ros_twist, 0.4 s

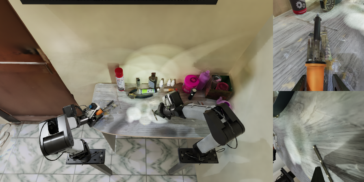R 251 -93 23, 22 62 -75, -21 -72 -66, 0. L 248 261 22, 55 -65 -53, -77 -64 -1, 43. Camera -172 17 949, 53 1 -84, -1 -100 -1

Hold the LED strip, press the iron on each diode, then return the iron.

right_twist: {linear: {x: 0.000, y: 0.000, z: -0.001}, angular: {x: 0.00, y: 0.00, z: 0.00}}
right_gripper: {position: 0.000}
left_twist: {linear: {x: -0.001, y: 0.001, z: -0.001}, angular: {x: 0.01, y: 0.01, z: 0.00}}
left_gripper: {position: 0.000}
